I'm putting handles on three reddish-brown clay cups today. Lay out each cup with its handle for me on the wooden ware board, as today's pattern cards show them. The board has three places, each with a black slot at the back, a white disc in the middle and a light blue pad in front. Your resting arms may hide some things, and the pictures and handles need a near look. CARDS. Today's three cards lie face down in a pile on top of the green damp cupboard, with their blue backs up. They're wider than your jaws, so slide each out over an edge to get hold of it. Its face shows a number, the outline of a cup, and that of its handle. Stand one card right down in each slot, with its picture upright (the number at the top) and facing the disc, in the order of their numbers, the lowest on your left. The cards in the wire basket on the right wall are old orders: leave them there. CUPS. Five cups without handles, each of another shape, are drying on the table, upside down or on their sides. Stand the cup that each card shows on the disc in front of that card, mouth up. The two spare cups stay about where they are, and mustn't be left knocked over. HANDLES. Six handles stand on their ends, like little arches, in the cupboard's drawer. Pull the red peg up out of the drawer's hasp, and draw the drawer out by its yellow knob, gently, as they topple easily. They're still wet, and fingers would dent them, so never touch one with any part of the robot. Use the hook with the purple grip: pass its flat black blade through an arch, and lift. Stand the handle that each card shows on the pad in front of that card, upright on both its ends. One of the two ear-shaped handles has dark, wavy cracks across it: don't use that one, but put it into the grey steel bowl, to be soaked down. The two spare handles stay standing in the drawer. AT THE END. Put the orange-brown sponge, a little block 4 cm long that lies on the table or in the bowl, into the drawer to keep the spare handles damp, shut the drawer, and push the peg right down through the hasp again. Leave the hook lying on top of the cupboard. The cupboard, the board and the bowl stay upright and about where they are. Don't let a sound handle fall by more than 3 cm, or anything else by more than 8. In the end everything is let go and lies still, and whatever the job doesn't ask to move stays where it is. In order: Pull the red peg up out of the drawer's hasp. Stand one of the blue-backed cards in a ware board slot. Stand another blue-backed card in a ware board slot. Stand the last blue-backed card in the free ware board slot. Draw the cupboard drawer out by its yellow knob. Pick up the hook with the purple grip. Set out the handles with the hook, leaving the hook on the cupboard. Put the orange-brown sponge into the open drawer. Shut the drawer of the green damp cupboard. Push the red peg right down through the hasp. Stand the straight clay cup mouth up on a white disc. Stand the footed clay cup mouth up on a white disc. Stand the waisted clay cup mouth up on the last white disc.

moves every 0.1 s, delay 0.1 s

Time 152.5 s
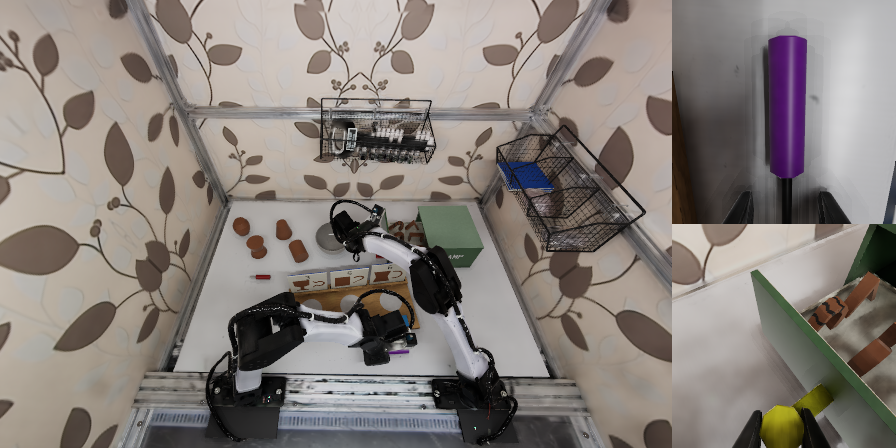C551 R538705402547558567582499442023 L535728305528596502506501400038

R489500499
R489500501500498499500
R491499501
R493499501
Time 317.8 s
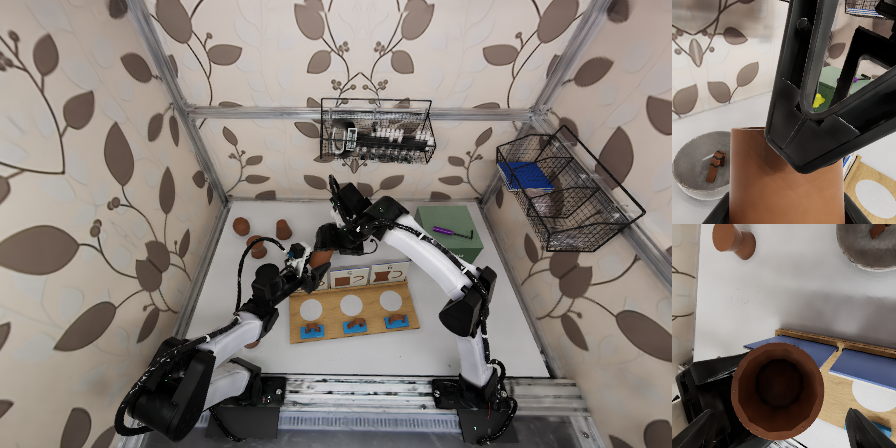C551 R496669357449584517586548518079 L492678358571511570571489430056

R493512505
R493510505
R492509505501501501500
R491509506
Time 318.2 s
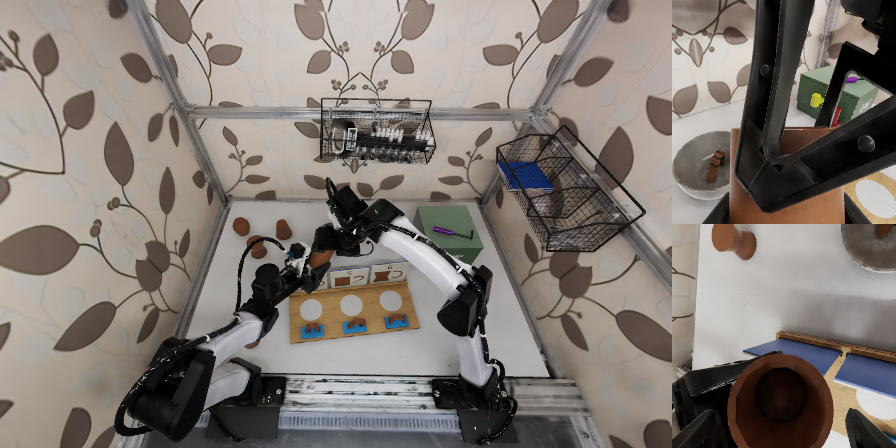C551 R494671358449584517585549519079 L492678358571511570571489430056

R491509506501500501500
R493508505
R495504504
R497500503
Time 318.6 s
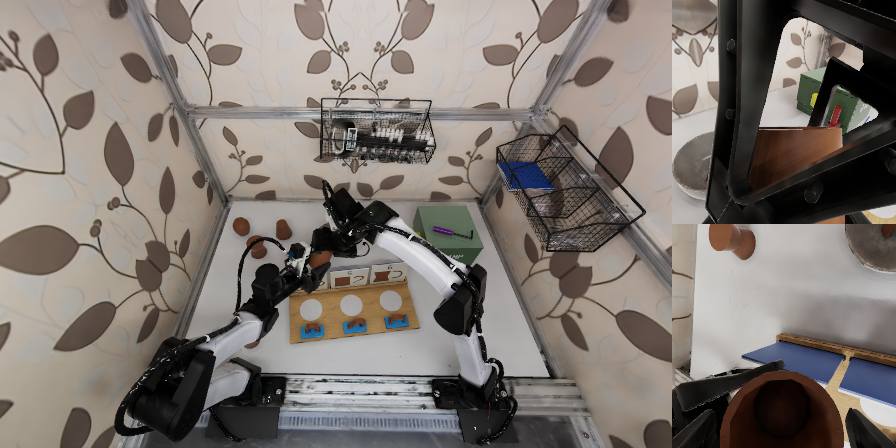C551 R493674359449584516585548518079 L492678358571511570571489430056

R497500503
R498500503
R499501502
R500502501
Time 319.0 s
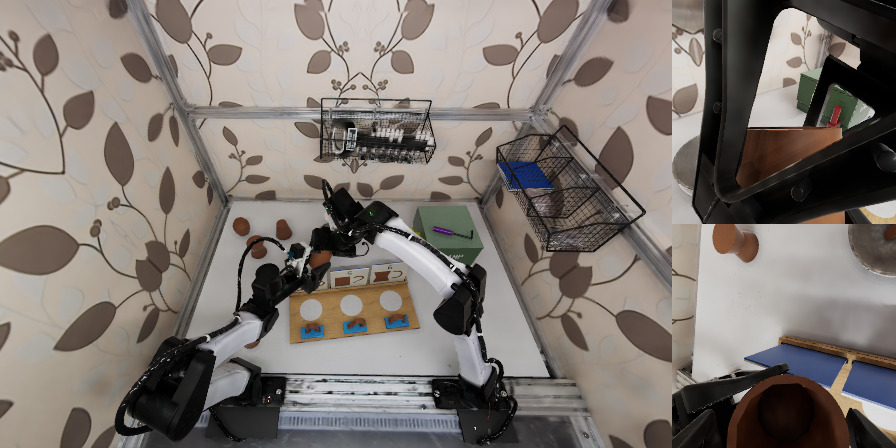C551 R492673359448584517585549519079 L492679358571512570571489430056

R501502501
hold
hold
hold
